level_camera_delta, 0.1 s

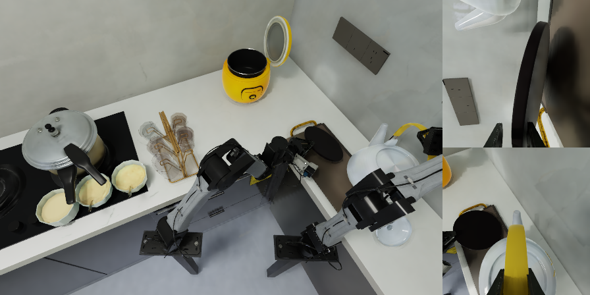R 555 560 396, 5 65 75, 100 2 -8, 20. L 336 804 527, 91 8 41, -8 100 -2, 25. Camera 900, -1 84 54, 100 1 0

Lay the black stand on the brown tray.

R500500500500500500480 L492554495491499514501
